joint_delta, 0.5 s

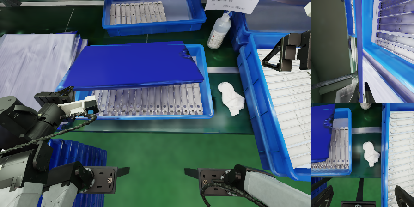R joints -13 76 97 -85 -7 -10, 270 -291 331, 45 2 -89, -1 -100 -3, 93. L joints 16 31 19 -12 16 96, 264 278 201, 92 -2 -38, -38 -1 -92, 7. Camera 55 3 588, 39 1 -92, 2 -100 -1

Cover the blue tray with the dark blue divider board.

L501495496525578507493
